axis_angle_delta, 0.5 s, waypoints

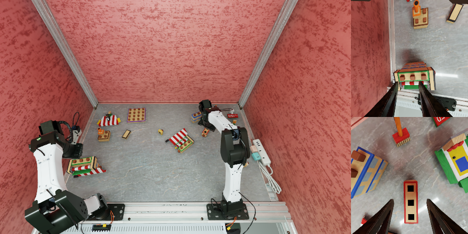R 480 -267 67, 36 -23 -90, -54 -84 0, 65. L 221 436 192, 29 17 -94, 2 -99 -17, 41. Camera -122 -36 893, 63 -1 -77, -1 -100 1

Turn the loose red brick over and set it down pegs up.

right position: 0.8 -0.4 -3.3; rotation: -0.07 0.99 0.14 0.4; gripper: 6.6
left position: 0.0 0.0 0.0; gripper: 4.0
